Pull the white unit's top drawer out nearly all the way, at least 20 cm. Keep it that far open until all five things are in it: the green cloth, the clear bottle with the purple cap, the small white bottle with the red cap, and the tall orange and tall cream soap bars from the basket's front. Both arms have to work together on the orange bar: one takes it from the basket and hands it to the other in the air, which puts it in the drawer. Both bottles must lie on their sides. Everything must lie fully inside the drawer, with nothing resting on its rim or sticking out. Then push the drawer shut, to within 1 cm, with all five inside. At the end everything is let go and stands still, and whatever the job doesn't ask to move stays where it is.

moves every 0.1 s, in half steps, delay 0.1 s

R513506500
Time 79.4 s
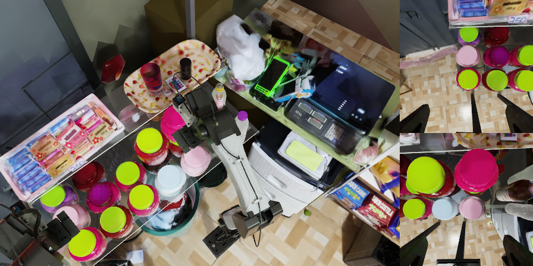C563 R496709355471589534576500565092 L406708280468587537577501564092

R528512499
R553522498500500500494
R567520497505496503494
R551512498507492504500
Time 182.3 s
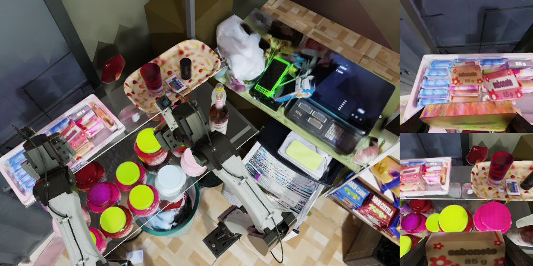C563 R482700357447562558573500568082 L388709339445560558573501568084

R550546499487492491490
R559550500483492489490
R565552501483494489490
R565550501485492490490
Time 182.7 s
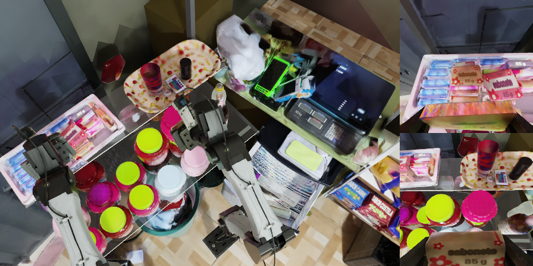C563 R494702358450565557575499566082 L388709339445560558573501568084

R565552501486490493490
R555552499485490494490
R553556498487488495490
R557558499486488497490
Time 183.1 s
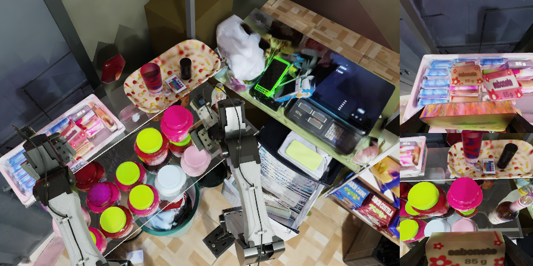C563 R506705359454568557576498565082 L388709339445560558573501568084

R553560498486488497490
R549564501487486500490
R549574501487486502490
R554582504485486503490
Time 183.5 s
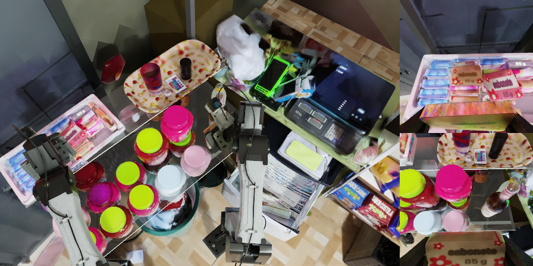C563 R518710359457570556577496564082 L388709339445560558573501568084

R549588501486484504490
R544592503490484506490
R541594499492484507490
R525572500494486508490
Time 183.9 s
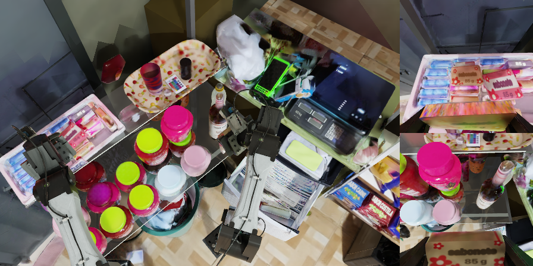C563 R528722360457573553575497566082 L388709339445560558573501568084

R520574501494486511490
R520584501496488512490
R527602501493488512490
R515582497491490513490
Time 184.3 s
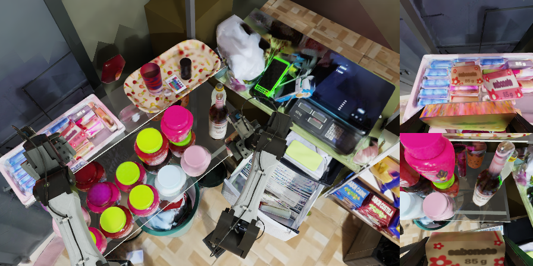C563 R534732361456572553573495568082 L388709339445560558573501568084

R509582496493490514490
R506586497497490514490
R508604493495490518490
R501586489492492519490
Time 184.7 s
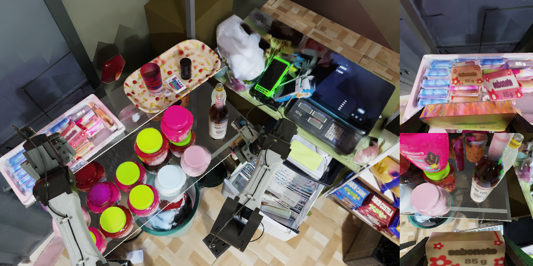C563 R539743362454571553571494570082 L388709339445560558573501568084

R499584488493490517490
R500586491498490517490
R504602488497492519490
R495584484494492520490
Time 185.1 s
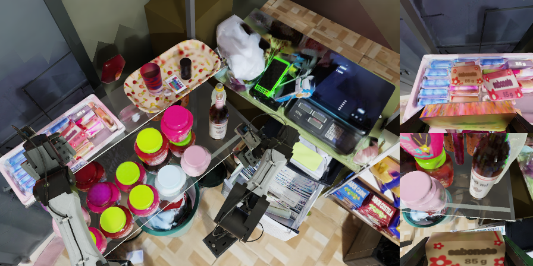C563 R542755363451570552569494572082 L388709339445560558573501568084

R493580483494492520490
R496584486497492519490
R498600483496492520490
R491582479494494520490
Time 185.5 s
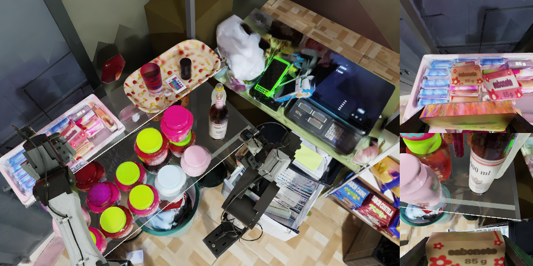C563 R545766363449569551567495574082 L388709339445560558573501568084

R488580480496494520490
R491582482499494520490
R493598478497494523490
R484574474495494522490
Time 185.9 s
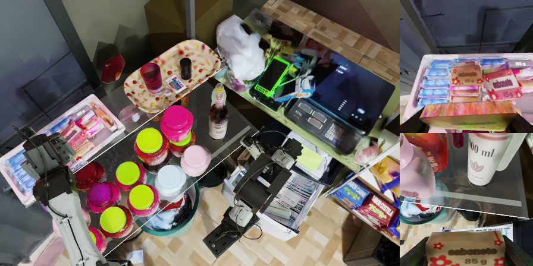C563 R549778364446567551565495576082 L388709339445560558573501568084

R484570475496494520490
R487576482500494518490
R490586481499496520490
R491590479498496521490
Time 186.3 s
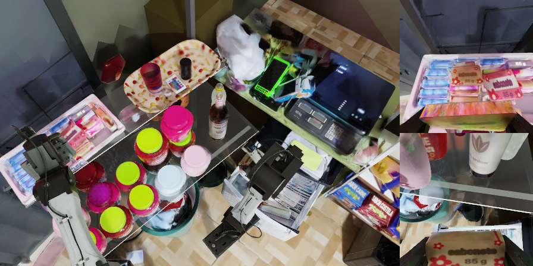C563 R550790363443566549563496578082 L388709339445560558573501568084

R495586484501496519490
R498580490502496517490
R497578492503496515490
R495582493503496515490
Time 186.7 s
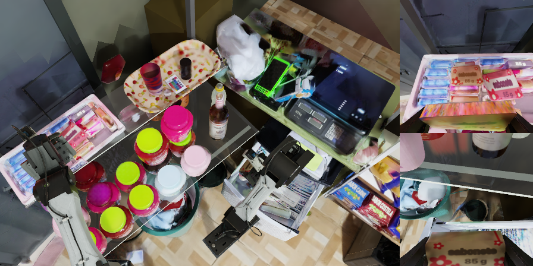C563 R553804363440564548561498579082 L388709339445560558573501568084

R492584489502498517490
R486588488501498516490
R484588487501500516490
R480588487499500515490
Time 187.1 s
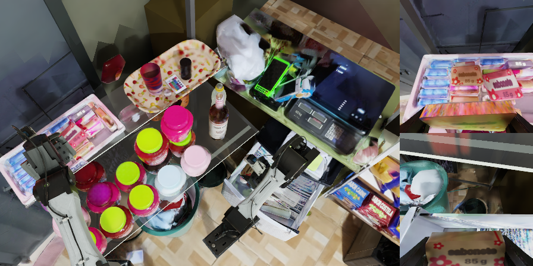C563 R555818364439563548559496581082 L388709339445560558573501568084

R476588485498502517490
R474590484498502517490
R472588481495502518490
R470584480495502518490
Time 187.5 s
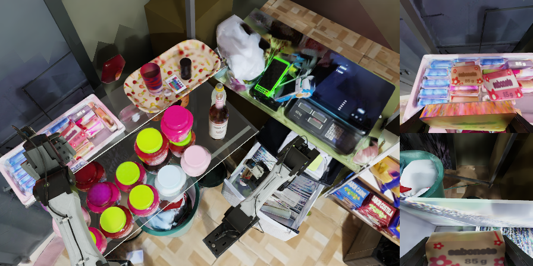C563 R556832365438563548558495581082 L388709339445560558573501568084

R470576480496504516490
R468566479496504516490
R465554477495504518490
R465538477494504520490
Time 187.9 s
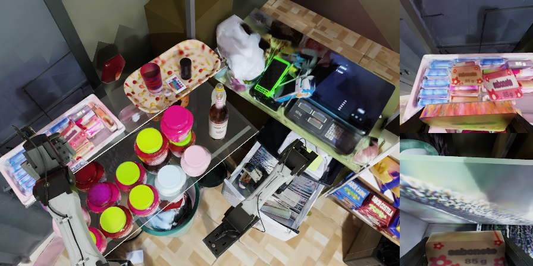C563 R556843366439563548558494581082 L388709339445560558573501568084

R465532477494502520490
R465530477495502518490
R464530474495504518490
R460528470492504519490
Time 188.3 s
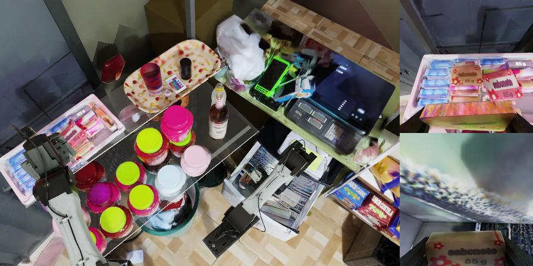C563 R557847366439562549558494581082 L388709339445560558573501568084

R460528472492504519490
R464528474495504518490
R464528474495502518490
R460522472492502519490
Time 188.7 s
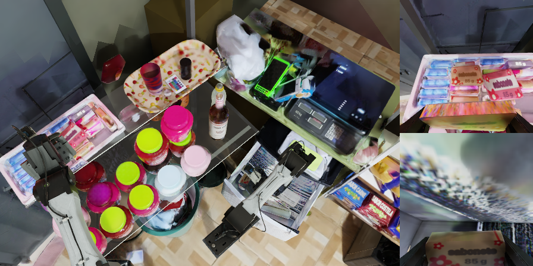C563 R557850366439562549558494581082 L388709339445560558573501568084

R460516472492504519514
R461512471494504520511
R460512470492502519510
R460512470492502519500
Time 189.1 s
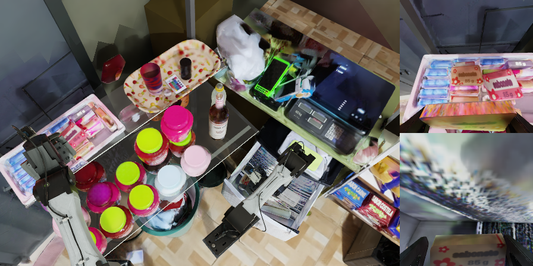C563 R557851367439562549558493581091 L388709339445560558573501568084

R460512468492502519500
R465510472493502514500
R476506481494502511500
R487500486497502505500
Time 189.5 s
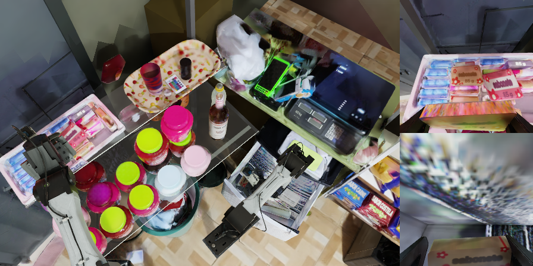C563 R553852364436559548559498581091 L388709339445560558573501568084

R489500490
R493500492
R498502495
hold
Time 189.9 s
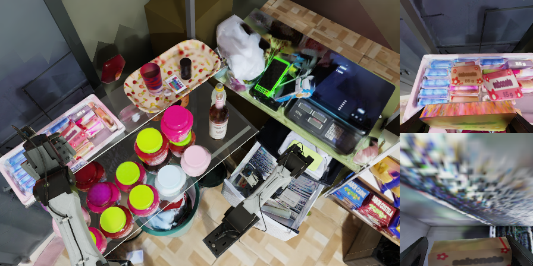C563 R552852363435558548559499581091 L388709339445560558573501568084

hold
R504486502
R504472505
R511446510
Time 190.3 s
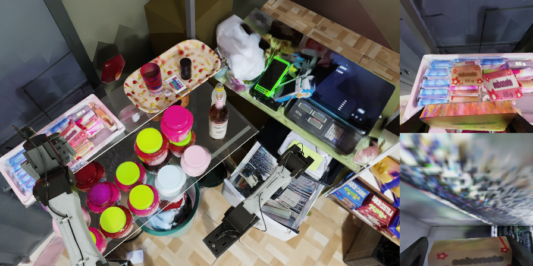C563 R551852362434558548559502580091 L388709339445560558573501568084

R524422524500502496500
R537402533503506490500
R538396531503508486500
R534400522502510488500
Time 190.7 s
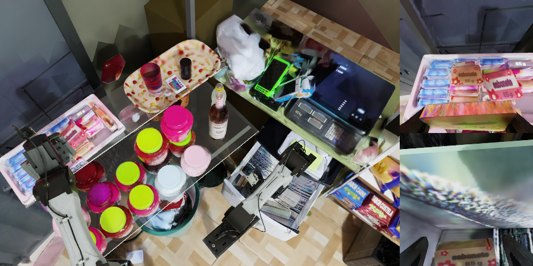C563 R551839362435558548561504579091 L388709339445560558573501568084

R528404515499510488500
R527408514498512487500
R530406516499512486500
R527406514498510487500
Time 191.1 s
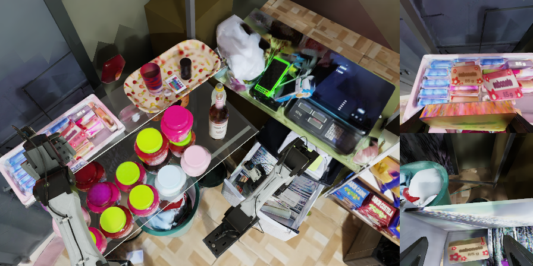C563 R552825362438561550566504575091 L388709339445560558573501568084

R521406511499508488500
R516410508498508490500
R509410505498506490500
R504410502498504490500
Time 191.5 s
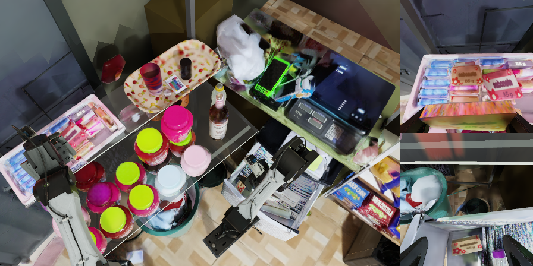C563 R553811362442563552569503572091 L388709339445560558573501568084

R501414503501502489500
R495414502501500489496 L509498496
R485412499500498491500 L518494491
R480414499500496491500 L524492488
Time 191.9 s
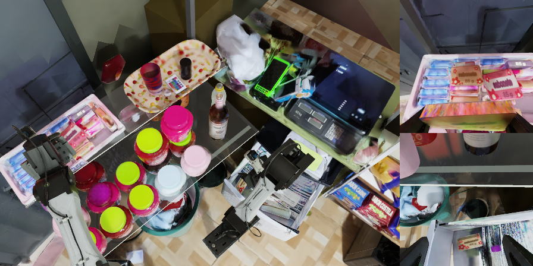C563 R551797360444564552570504571088 L389709339445560558573501568084

R478414500503494490500 L542486481
R474416498503494490500 L554478470
R469414495504492493500 L562472460
R480440499504494493500 L544474464
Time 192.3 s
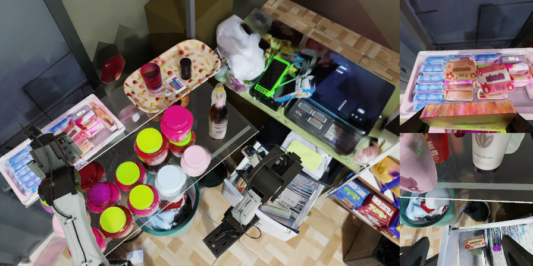C563 R546783358443564551569504573088 L396707338447561559575500566084

R480440499505494491494 L547478462501498503490
R473432495503492495494 L558488458
R467414494505492491500 L577488457497500501490
R482436504507494490500 L554484465
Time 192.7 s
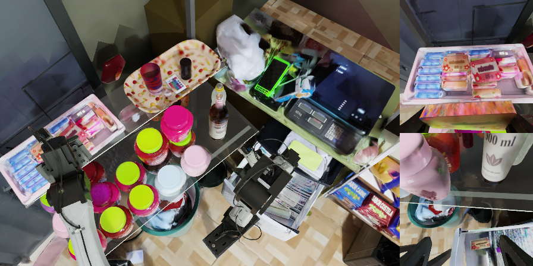C563 R541774355441564548567506574083 L406704335449561560576500565084

R485432508508494489500 L550486470503504499490
R478426502506492494500 L554494474501510494490
R475406505509490491500 L570500478498516490490
R490424515514494487500 L558500485500514491490
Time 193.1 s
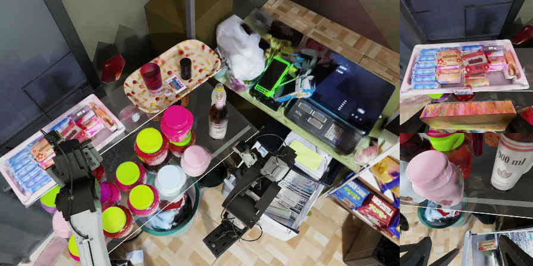C563 R536765353438565545564508576083 L414701332452561563579498562084

R485426512513494489494 L553500494503518490490
R473420504510492494494 L551502498502522488490
R466406500510490494500 L561504500501528485490
R478424507514492491500 L551502498503524490490
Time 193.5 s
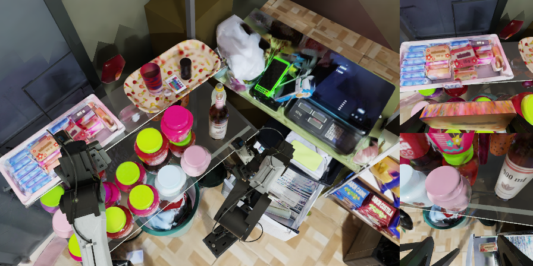C563 R531756352437565543562507579078 L421701333461564567583493555084

R474424507514494494500 L549496501506526489490
R464420499513492498500 L551496502504528488490
R454406496514490499500 L556500505505534487490
R469422504515492497500 L544500503503528490490
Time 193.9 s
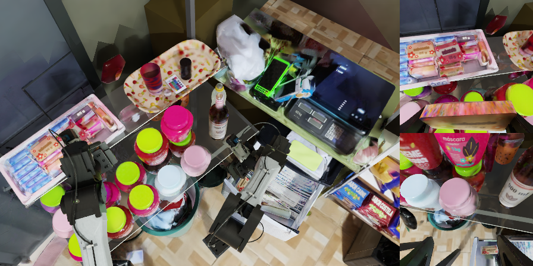C563 R525747350436564542558505581078 L427701335473564572588486545084

R463424501514494499495 L546500504503528490490
R454420494512492502500 L549500506503530490490
R445408489514490503500 L553500507504534488490
R460424495514494503500 L543500505502528492490
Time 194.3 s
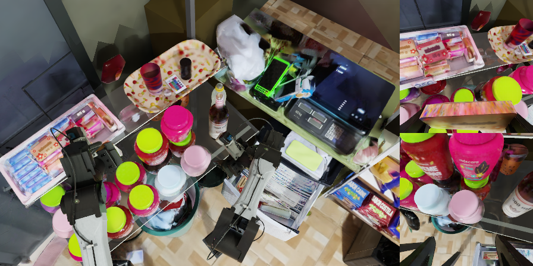C563 R519738349433562541554504584073 L432701337486564575592480534084

R457426491513494505500 L544502507503528490490
R448424486511492506500 L546502511503530490490
R437410483514488507500 L551504515502534488490
R453426486512492507500 L539504512503528490490
